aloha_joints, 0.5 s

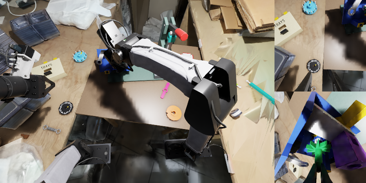R joints 41 112 96 -38 7 86, 396 92 147, 50 29 -81, -58 -58 -57, 8. L joints 32 66 72 -70 21 36, 242 317 226, 52 -8 -85, -15 -99 0, 35. Camera 32 10 599, 41 -4 -91, -6 -100 1
[0.555, 1.148, 1.252, -1.224, 0.358, 0.630, 0.38, 0.720, 1.957, 1.677, -0.669, 0.120, 1.502, 0.08]

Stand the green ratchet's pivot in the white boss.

[0.555, 1.148, 1.252, -1.224, 0.358, 0.630, 0.38, 0.726, 1.953, 1.679, -0.678, 0.116, 1.499, 0.00]
